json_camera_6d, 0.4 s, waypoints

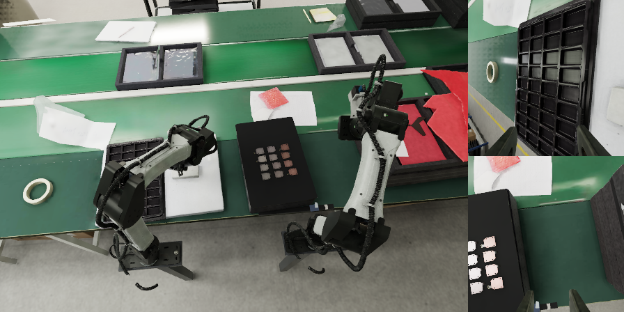R 340 -80 809, 3 -5 100, 100 1 -3, 30. L -250 17 925, -70 9 71, 71 18 68, 52. Camera 967, -2 -48 -87
{"right": {"position": [0.340, -0.080, 0.809], "rotation": [0.010, -0.999, -0.051, 0.999, 0.012, -0.032], "gripper": 0.030}, "left": {"position": [-0.250, 0.017, 0.925], "rotation": [0.072, -0.979, 0.191, 0.712, 0.184, 0.678], "gripper": 0.052}}

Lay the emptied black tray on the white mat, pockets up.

{"done": true}
